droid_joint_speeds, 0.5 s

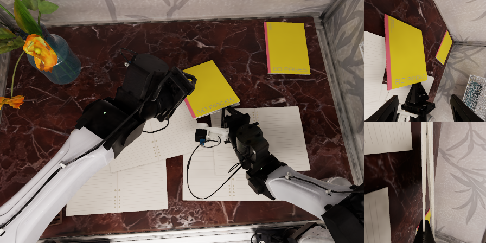R joints 29 97 28 45 16 -83, 381 -146 83, 90 18 -39, 38 7 92, 2. L joints -36 103 87 -26 9 -77, 390 -20 216, 49 -57 -66, 37 -55 75, 69. Camera 154 8 758, 27 -3 -96, -6 -100 2

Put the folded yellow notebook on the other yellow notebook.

[-0.92, 0.27, 0.26, 0.15, -0.67, -0.24, 1.00, -0.23, 0.16, 0.08, -0.54, -0.05, 0.50, 0.42]
